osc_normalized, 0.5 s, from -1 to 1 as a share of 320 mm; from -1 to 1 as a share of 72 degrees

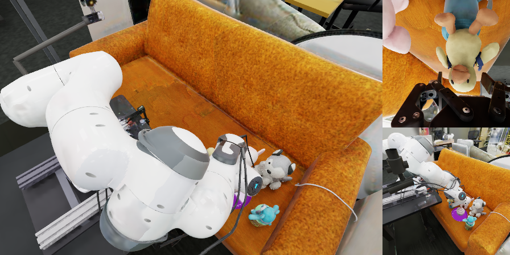R 358 -157 172, 18 74 -65, -98 16 -8, 75. Camera 1 -451 1056, 35 43 -83, 78 -63 0

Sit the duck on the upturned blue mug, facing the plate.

[-0.029, -0.116, 0.177, -0.087, 0.023, -0.001, -0.71]
